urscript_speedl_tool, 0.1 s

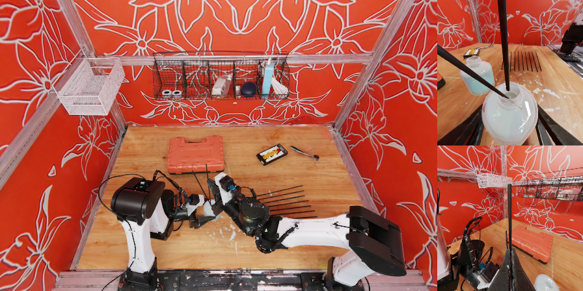R -29 629 377, -64 -2 77, 77 0 64, 2. L -35 834 380, 96 17 22, 22 0 -98, 68. Camera 877, 0 76 65, 100 0 0

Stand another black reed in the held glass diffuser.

speedl(in_tool([0.005, 0.008, -0.001, 0.00, 0.02, 0.04]), a=5) # right
rq_move(255) # right
speedl(in_tool([0.000, 0.000, 0.000, 0.00, 0.00, 0.00]), a=5) # left
rq_move(92) # left
